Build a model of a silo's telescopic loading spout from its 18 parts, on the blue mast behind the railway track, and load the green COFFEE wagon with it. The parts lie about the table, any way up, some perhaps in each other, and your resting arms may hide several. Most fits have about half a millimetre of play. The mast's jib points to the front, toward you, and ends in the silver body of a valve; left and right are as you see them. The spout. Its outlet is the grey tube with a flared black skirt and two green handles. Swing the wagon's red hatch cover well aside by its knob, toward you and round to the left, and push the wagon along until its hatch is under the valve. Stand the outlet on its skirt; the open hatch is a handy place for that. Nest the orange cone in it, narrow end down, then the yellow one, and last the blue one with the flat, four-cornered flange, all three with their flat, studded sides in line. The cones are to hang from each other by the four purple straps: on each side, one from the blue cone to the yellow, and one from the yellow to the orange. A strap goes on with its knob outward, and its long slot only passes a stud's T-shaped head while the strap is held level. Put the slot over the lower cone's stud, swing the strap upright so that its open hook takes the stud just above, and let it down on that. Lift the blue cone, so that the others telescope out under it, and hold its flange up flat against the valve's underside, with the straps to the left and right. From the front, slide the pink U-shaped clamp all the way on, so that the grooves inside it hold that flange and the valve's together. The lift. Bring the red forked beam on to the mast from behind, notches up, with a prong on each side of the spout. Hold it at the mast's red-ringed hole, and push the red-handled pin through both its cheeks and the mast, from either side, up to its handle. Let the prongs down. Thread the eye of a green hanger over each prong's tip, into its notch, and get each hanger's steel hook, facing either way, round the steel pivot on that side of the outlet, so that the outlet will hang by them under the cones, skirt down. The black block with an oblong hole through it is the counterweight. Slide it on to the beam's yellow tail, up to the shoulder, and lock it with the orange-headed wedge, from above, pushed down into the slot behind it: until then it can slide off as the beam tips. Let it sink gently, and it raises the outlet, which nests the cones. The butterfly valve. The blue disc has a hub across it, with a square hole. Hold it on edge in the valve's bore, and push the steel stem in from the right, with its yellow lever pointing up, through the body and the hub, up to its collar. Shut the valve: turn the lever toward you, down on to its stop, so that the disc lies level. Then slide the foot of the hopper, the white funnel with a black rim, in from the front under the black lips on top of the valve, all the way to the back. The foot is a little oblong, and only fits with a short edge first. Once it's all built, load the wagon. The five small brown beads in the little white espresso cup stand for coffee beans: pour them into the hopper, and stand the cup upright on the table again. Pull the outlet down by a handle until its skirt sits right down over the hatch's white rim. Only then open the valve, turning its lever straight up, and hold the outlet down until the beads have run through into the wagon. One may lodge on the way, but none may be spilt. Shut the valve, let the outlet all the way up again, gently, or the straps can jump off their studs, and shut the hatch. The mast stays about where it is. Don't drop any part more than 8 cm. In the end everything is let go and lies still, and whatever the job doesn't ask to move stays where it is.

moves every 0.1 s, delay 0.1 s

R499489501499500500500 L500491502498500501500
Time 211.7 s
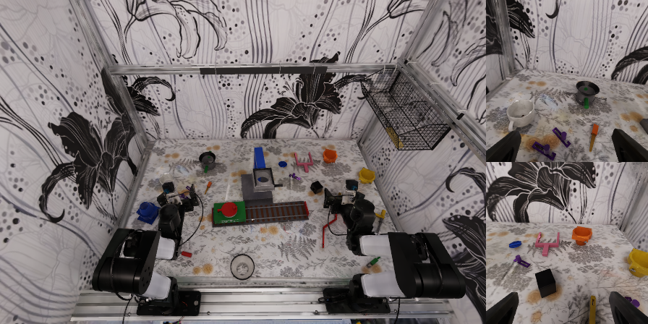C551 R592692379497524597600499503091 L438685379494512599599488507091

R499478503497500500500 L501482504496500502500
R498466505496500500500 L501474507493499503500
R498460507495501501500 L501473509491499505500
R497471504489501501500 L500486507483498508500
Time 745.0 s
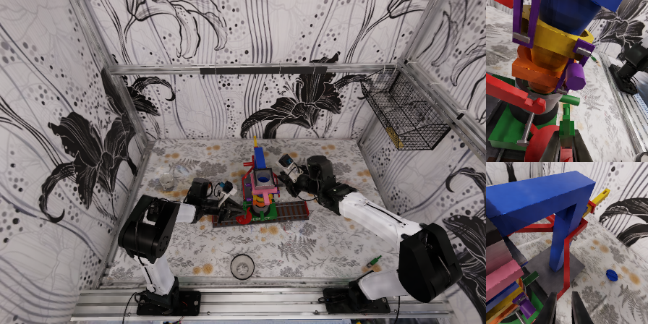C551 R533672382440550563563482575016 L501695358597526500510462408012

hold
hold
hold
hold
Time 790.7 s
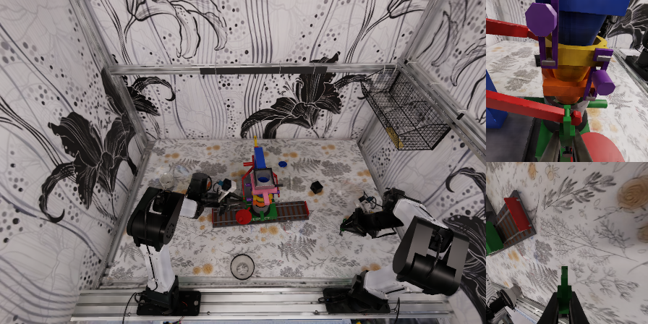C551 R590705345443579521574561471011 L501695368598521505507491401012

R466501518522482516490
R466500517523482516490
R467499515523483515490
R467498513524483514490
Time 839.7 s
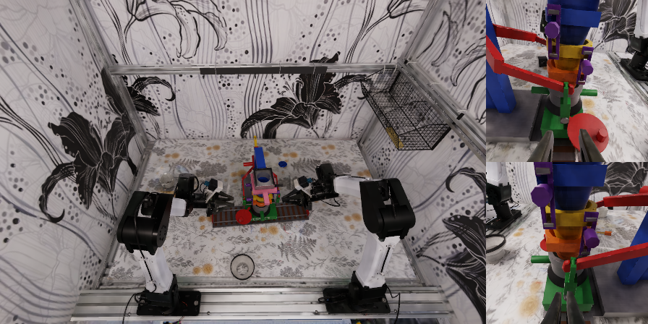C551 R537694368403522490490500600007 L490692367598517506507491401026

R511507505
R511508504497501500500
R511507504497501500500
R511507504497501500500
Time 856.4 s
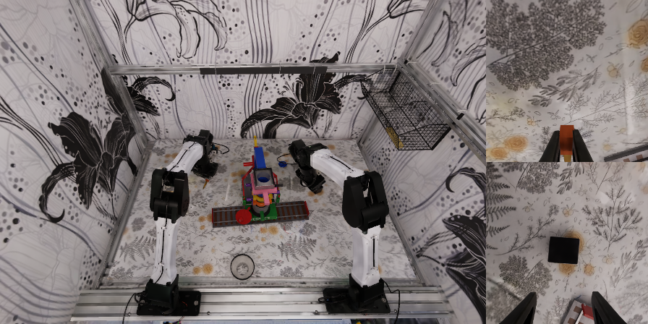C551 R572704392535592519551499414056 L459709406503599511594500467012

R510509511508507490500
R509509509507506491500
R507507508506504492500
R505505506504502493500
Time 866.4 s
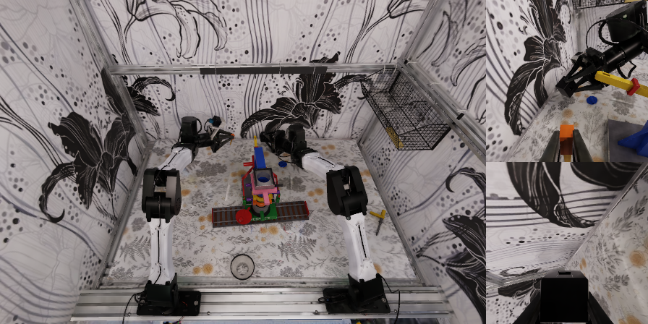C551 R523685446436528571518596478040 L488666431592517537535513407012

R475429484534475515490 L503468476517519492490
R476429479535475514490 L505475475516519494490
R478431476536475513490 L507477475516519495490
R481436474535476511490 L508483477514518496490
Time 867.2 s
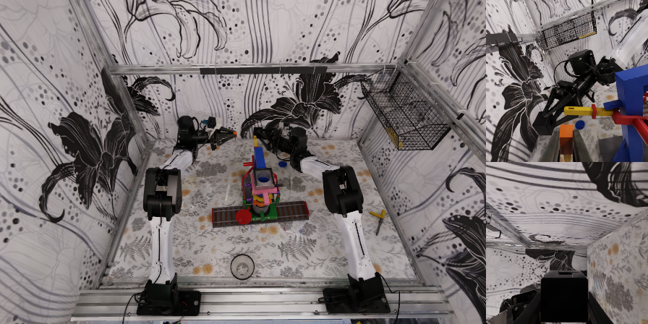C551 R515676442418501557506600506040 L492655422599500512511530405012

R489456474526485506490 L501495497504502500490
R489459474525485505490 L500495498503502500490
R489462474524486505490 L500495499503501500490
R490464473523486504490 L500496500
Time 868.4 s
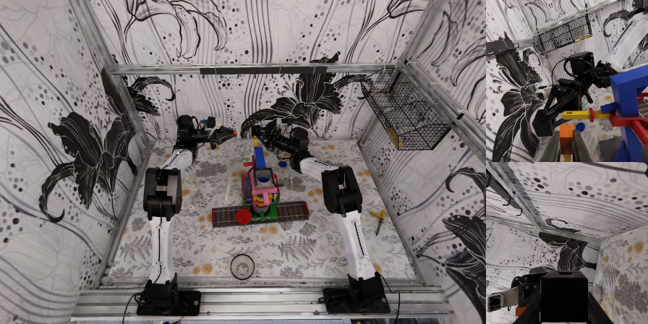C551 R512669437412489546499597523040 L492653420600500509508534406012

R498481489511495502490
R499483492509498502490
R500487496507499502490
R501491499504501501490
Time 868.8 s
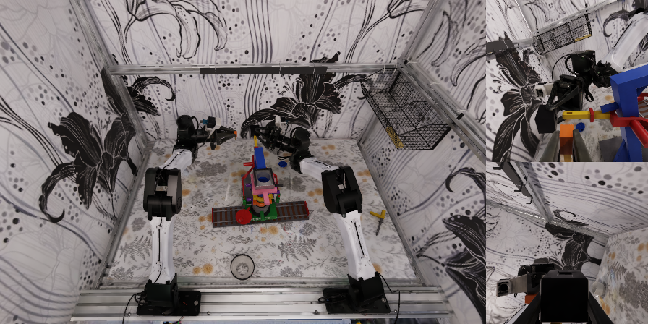C551 R511665434409484539497595531040 L492653420600500509508534406012

R501494500
R501497501
R501498501
R501498501
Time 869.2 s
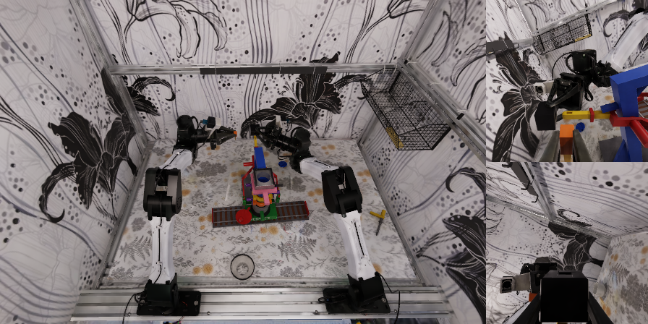C551 R511664433409482539496594533040 L492653421600500509508534406012

R501498501
R501498501
R501498501
R500497501
R500496500
R500496500
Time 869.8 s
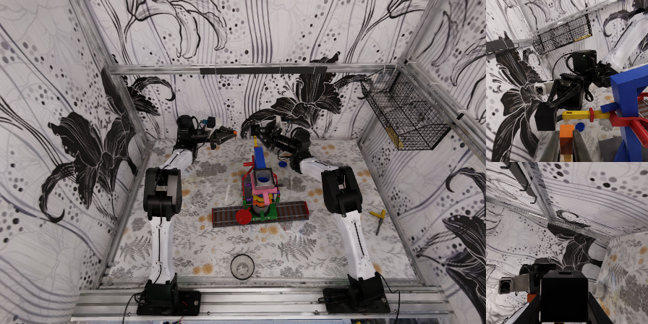C551 R512665434410483540496594533040 L492654421600500509508533406012

R500496500
R500496499
R500496499
R500495499
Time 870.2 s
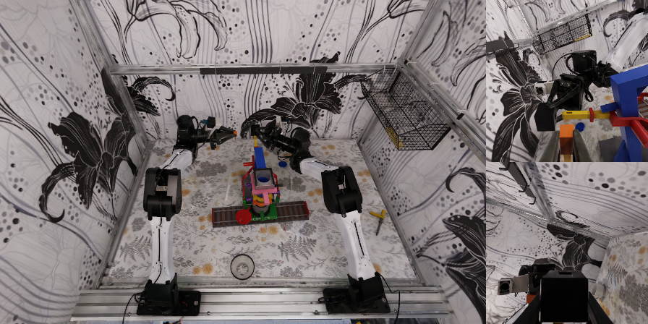C551 R512665434410483540497595532040 L492654421600500509508533406012

R500495499
R500495499
R500495499
R500497499
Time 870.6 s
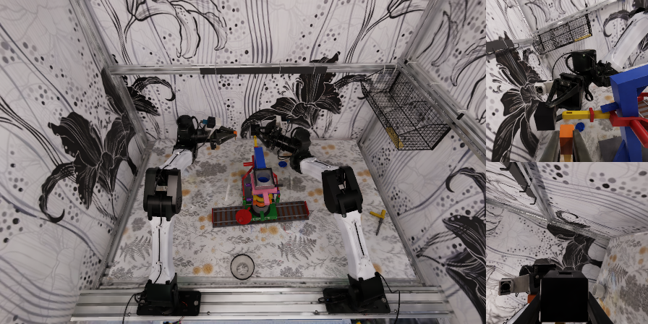C551 R512664434410483540496595533040 L492654421600500509508533406012

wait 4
R499502499
R498502498
R497502497
R497502496
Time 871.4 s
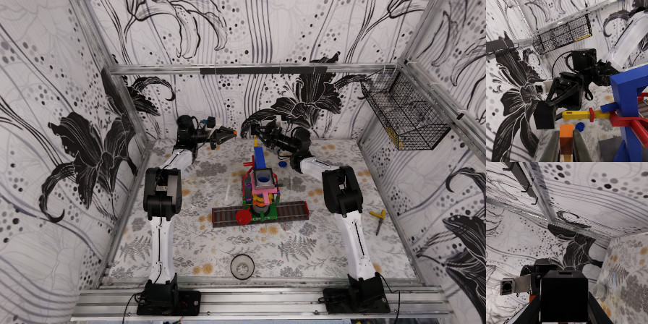C551 R512664434410483540496594533040 L492654421600500509508533406012

R496500496
R496498495
R496496495
R496496495502501501490
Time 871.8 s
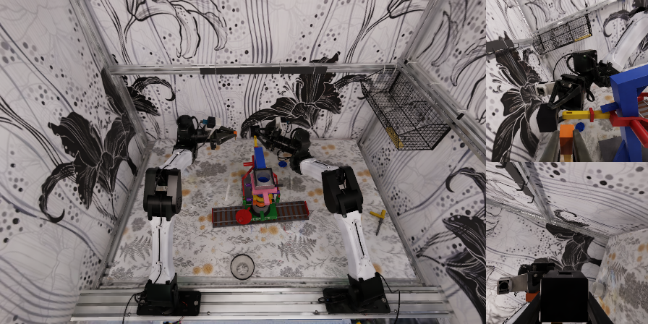C551 R511666433410484540497595531040 L492654421600500509508533406012

R497495496
R497495496
R498495497
R498495497503500501490
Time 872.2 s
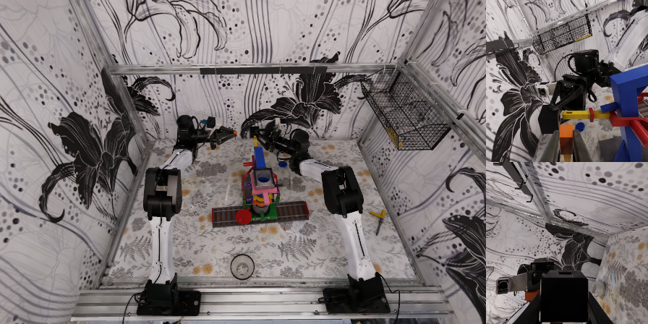C551 R511666432410484541497595530040 L492654421600500509508533406012

R499495497
R498495496
R498495496
R498495496
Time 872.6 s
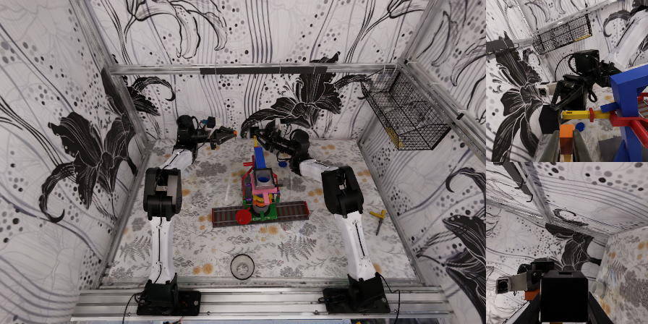C551 R511666432410484541497595530040 L492654421600500509508533406012

R498494497503500501490
R498494497503500501490
R498494497503500501490
R498494497503500501490
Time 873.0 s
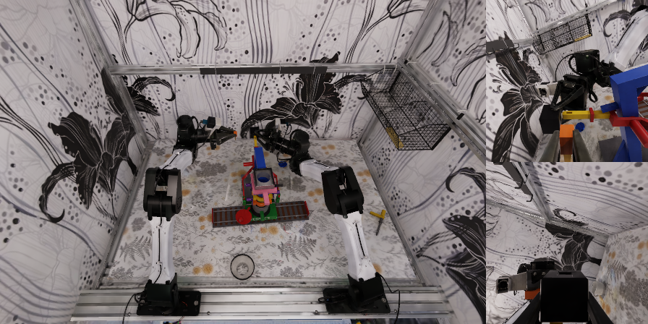C551 R511666432410484541497595530040 L492654421600500509508533406012

R498495498
R499496498
hold
hold
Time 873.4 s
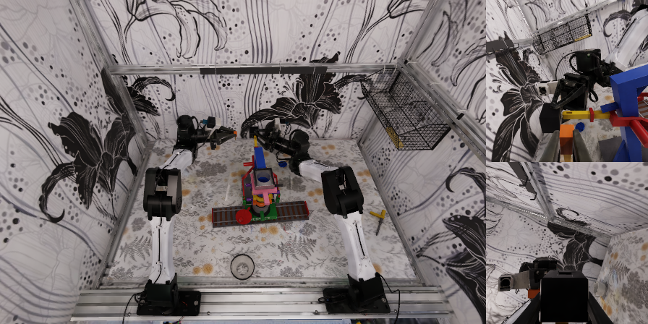C551 R510665431410483540496595532040 L492654421600500509508533406012

hold
R501502501
R501502501
R501502501
R500502501
R500502501
R500502501
R501502501
R501502500
R501503499
R502504499
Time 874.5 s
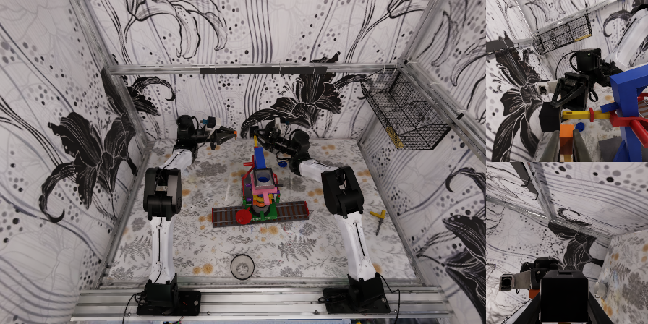C551 R510665431410482540496594533040 L492654421600500509508533406012

R502502499
R503499499
R503496499
R503496498
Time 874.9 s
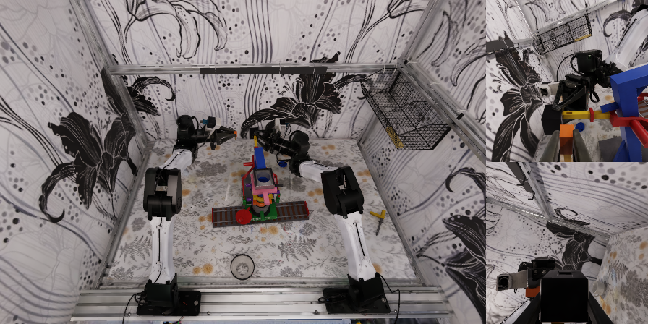C551 R510666431410483541497595531040 L492654421600500509508533406012

R502495497
R501496497
R500496497
R500497497
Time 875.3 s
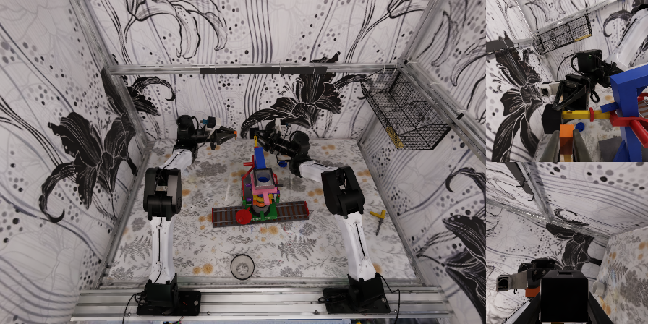C551 R511666431411484542497595531040 L492654421600500509508533406012

R501498497
R502497496
R502497496
R501496495
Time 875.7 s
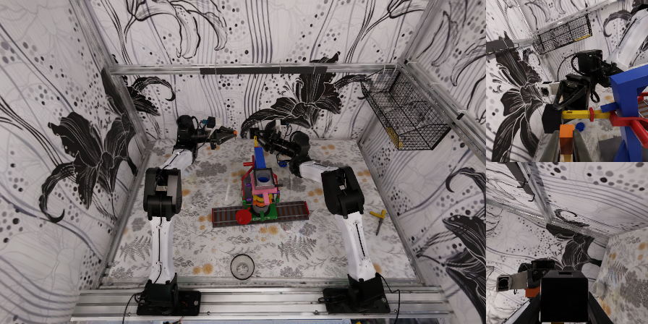C551 R511666431411483542497595531040 L492654421600500509508533406012

R500496494
R499497494
R498498494502498500490
R498498494502497500490
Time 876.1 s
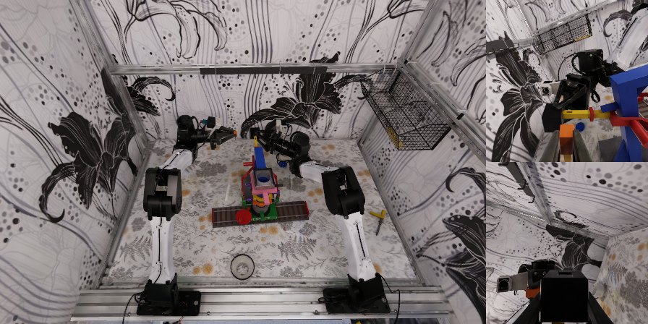C551 R511666431411483543497595531040 L492654421600500509508533406012

R499499494502497500490
R499499493502497500490
R500498493502497500490
R499498492501497499490
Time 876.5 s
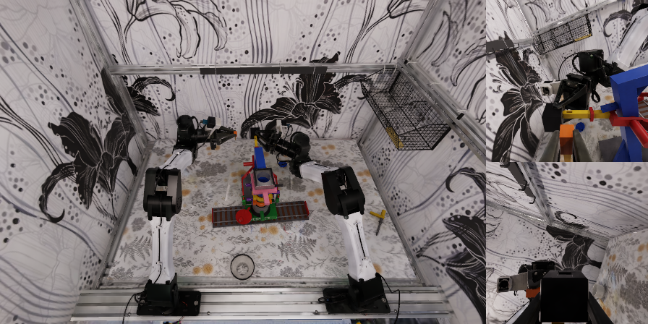C551 R511666431412483544497595531040 L492654421600500509508533406012

R498498492501496499490
R498498493501496499490
R497499493501496499490
R497499493501496499490
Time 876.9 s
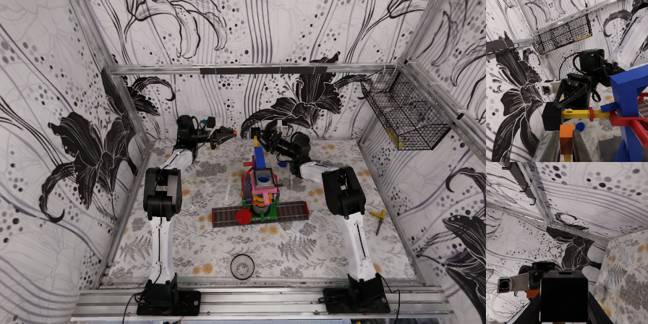C551 R512666431412483545497595532040 L492654421600500509508533406012

R497499493501496499490
R497499493501496499490
R497499493501496499490
R497500494501496499490
R496500494501496499490
R496501494501496500490
R496501494501496500490
R496501494501496500490
R496501494501496500490
R496501494501496500490
R496500494501496500490
R496500494501496500490
R496500494501496500490
R496500494501496500490
R495501494501496500490
R495501494501496500490
R495502494501496500490
R495501494501496500490
R494500494501496500490
R494500494501496500490
R494499493501496500490
R494500493501496500490
R493501493501496500490
R493501494501496500490
R493501494501496500490
R493501493501496500490
R493500493501496500490
R493500493501496500490
R492500493501496500490
R493500493501496500490
R493500493501496500490
R493500493501496500490
R493500493501496500490
R493500493501496500490
R493500493501496500490
R493500493501496500490
R493500493501496500490
R493500493501496500490
R493500493501496500490
R493500493501496500490
R493500493501496500490
R493500493501496500490
R493500493501496500490
R493500493501496500490
R493500493501496500490
R493499493501496500490
R493498494501496500490
R493498494501496500490
R493497494501496500490
R494496494501496500490
R493496494501496500490
R492496493501496500490
R493497493501496500490
R494498493501496500490
R494498493501496500490
R495497492501496500490
R494496492501496500490
R494496491501496500490
R493497491501496500490
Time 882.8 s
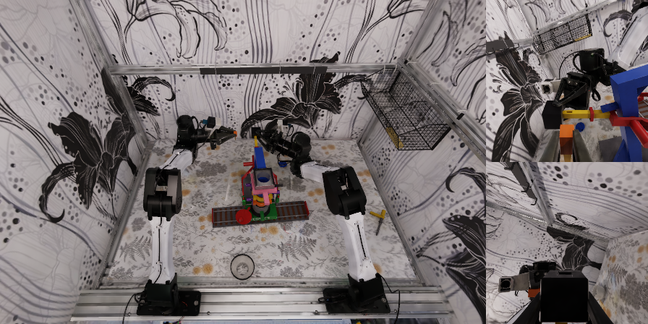C551 R512665430412482545497595532040 L492654421600500509508533406012

R492499492500496500490
R493500492500496500490
R493501492500496500490
R494500491500496500490
R495500491500496500490
R494500491500496500490
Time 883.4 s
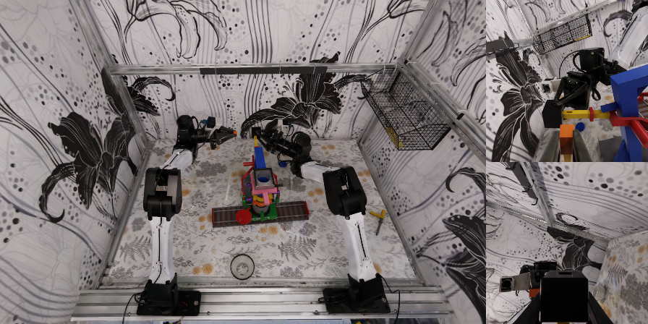C551 R512665430412482545497595532040 L492654421600500509508533406012

R493500491500496500490
R492501491500496500490
R493501491500496500490
R492501491500496500490
R492501491500496500490
R492501491501496500490
R492501491501496500490
R492501491500496500490
R492501491500496500490
R492501491500496500490
R492501491500495500490
R492502491500495500490
R492501491500495500490
R492502491500495500490
R491501491500495500490
R491500491500495500490
R491501491500495500490
R491501491500495500490
R490502491500495500490
R490502492500495500490
R490502492500495500490
R489501491500495500490
R489501491500495500490
R489500491500495500490
R488501491500495500490
R488501492500495500490
R488502492500495500490
R487502492500495500490
R487501492500495500490
R487501492500495500490
R487501492500496500490
R487501492500495500490
R487501492500495500490
R487501492500495500490
R487501492500495500490
R487501492500495500490
R487501492500495500490
R487501492500495500490
R487501492500495500490
R487501492500495500490
R487501492500495500490
R487501492500495500490
R487501492500495500490
R487500494500495500490
R488499496500495500490
R488499498500495500490
R488498499500495500490
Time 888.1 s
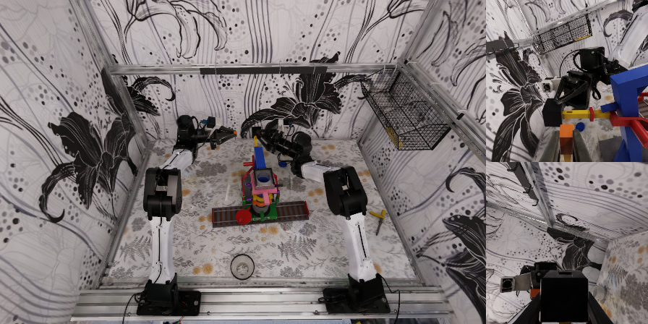C551 R513664430412482545498595532040 L492654421600500509508534406012

R490499501500496500490
R491500502
R493500502
R494500503
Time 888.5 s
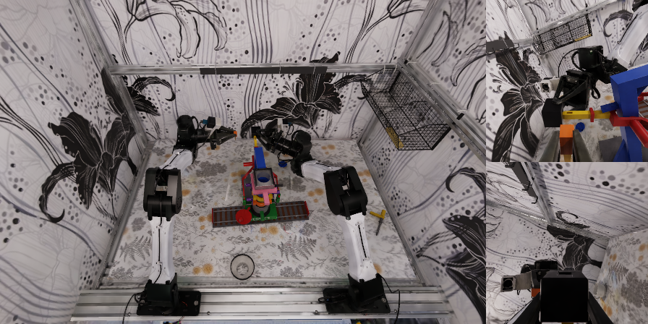C551 R512664430411484543498595531040 L492654421600500509508534406012

R494499504
R495499504
R495499504
R495499504
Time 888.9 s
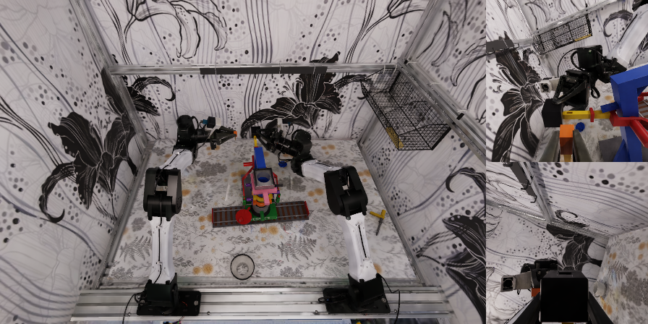C551 R512664430411485543498595530040 L492654421600500509508534406012

R495499504
R495499504
R496502505
R499512508498503501490
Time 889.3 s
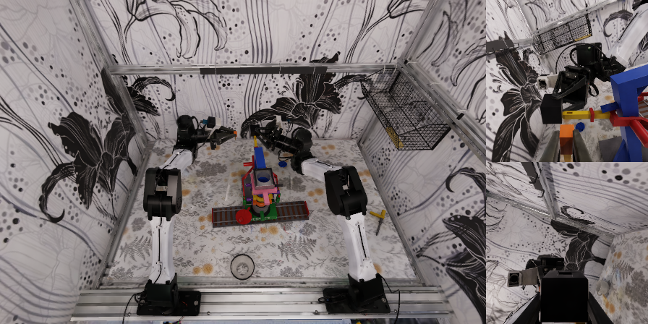C551 R510660428409481537496593536040 L492654421600500509508534406012

R503521512494505500490
R505522514492506500490
R505517512493506500490
R505510509495505500490
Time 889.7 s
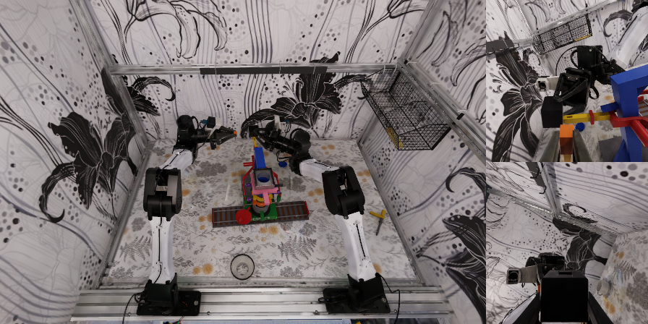C551 R509662429409481537495593536040 L492654421600500509508534406012

R504505506497503500490
R503503504498502500490
R503501502
R503500501
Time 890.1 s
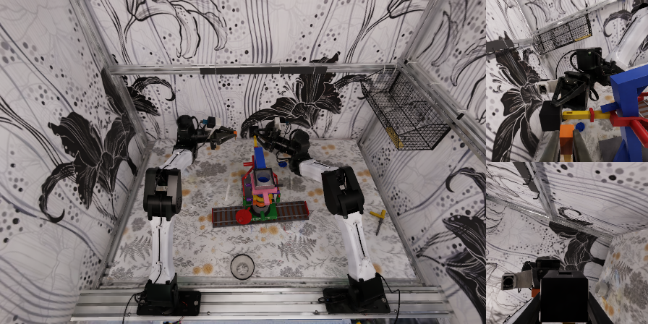C551 R510664430410482540496594533040 L492654421600500509508534406012

R502500500
hold
hold
hold
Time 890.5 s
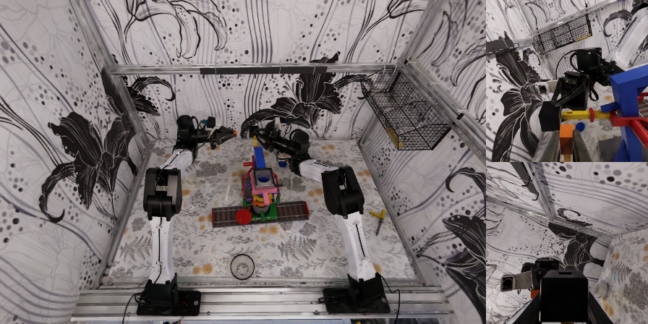C551 R510664431410482540496595532040 L492654421600500509508534406012

hold
R500498499
R500497499
R500497499
R500497498
R500498498
R500498497
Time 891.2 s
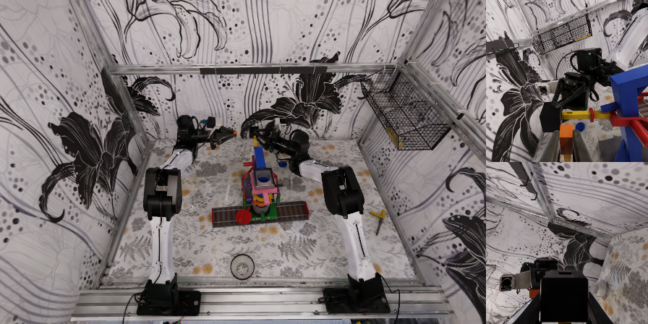C551 R510665430410483540496595532040 L492654421600500509508534406012

R501497497
R501496497
R501495497
R500494496
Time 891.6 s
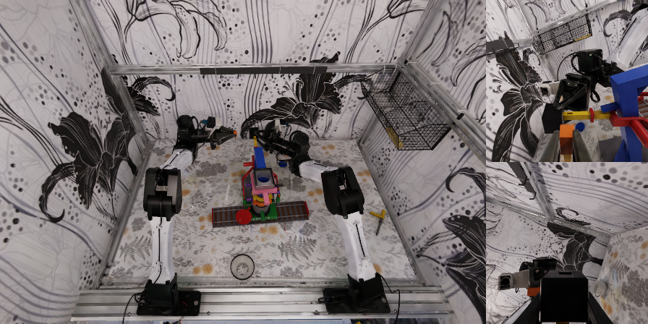C551 R510666430410483541496595532040 L492654421600500509508534406012

R500494496
R500493496
R500492496
R500491496
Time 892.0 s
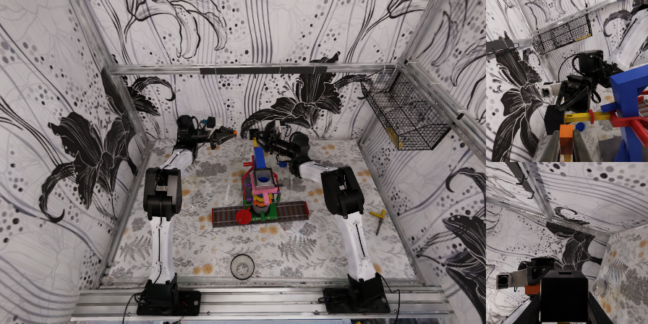C551 R510667430410483541496595531040 L492654421600500509508534406012

R501490496
R502490496
R502490495
R501490495
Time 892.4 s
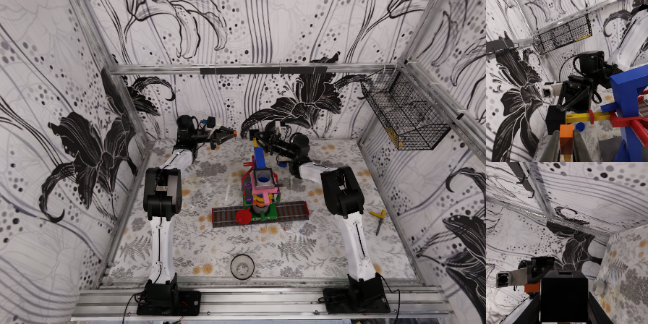C551 R510667429410483541496595532040 L492654421600500509508534406012

R500489495
R500487496
R500486497
R500486497
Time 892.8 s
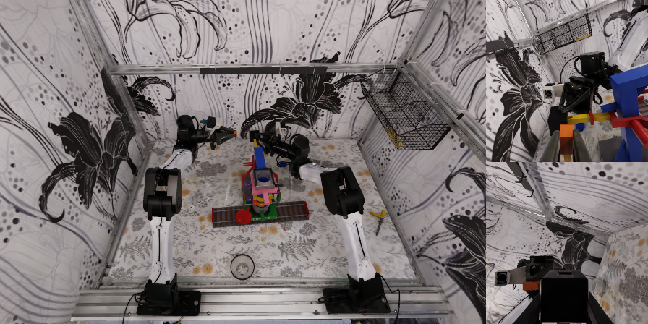C551 R511668429410483541496595531040 L492654421600500509508534406012

R501486497
R500486497
R500487498
R500491499
R500496499
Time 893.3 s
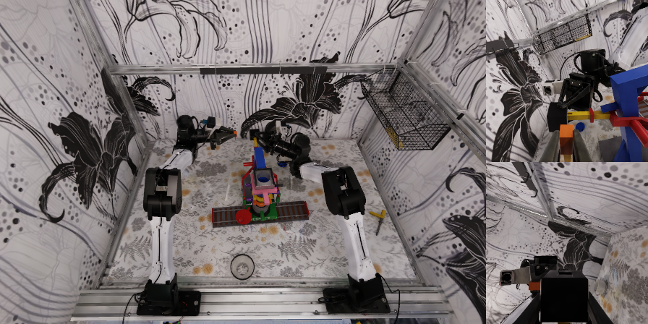C551 R511666428410482540496594533040 L492654421600500509508534406012

hold
hold
R500497500
R500497500
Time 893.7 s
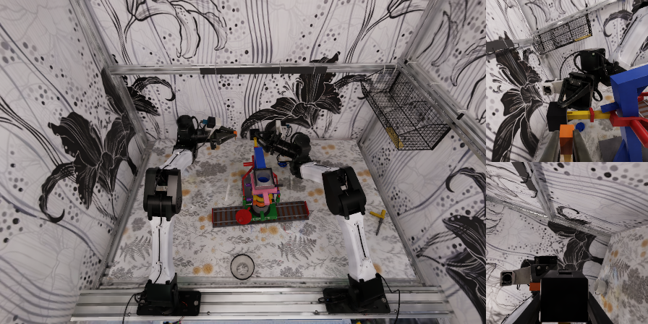C551 R511666428410483540496595532040 L492654421600500509508534406012

R500498500
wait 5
R500499496
R500501493
R501503489
R500503488
R500503487
R499502487
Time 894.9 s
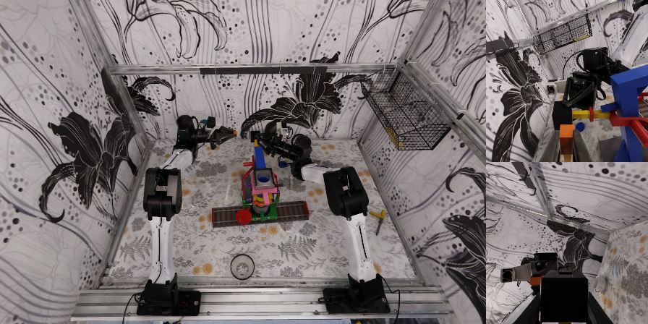C551 R512666425410484541497595530040 L492654421600500509508534406012

R499503487
R499503487
R499504486
R499504485
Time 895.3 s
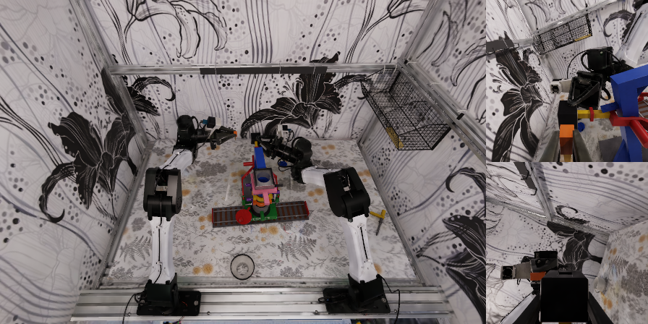C551 R512667423412483543497595531040 L492654421600500509508534406012

R499504487502497500490
R499503488502497500490
R499503488502497500490
R499504487502496500490
